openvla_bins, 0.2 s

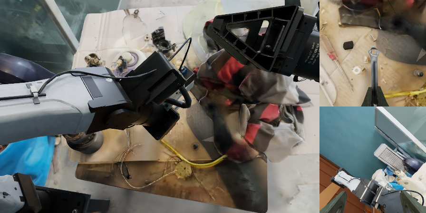R 76 -101 290, -95 -30 5, 13 -25 96, 80. L 14 22 534, 36 13 92, 68 64 -36, 9. Camera 559, -8 -40 -92

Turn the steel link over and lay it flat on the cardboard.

128 128 128 128 128 128 223 121 130 110 128 145 118 6
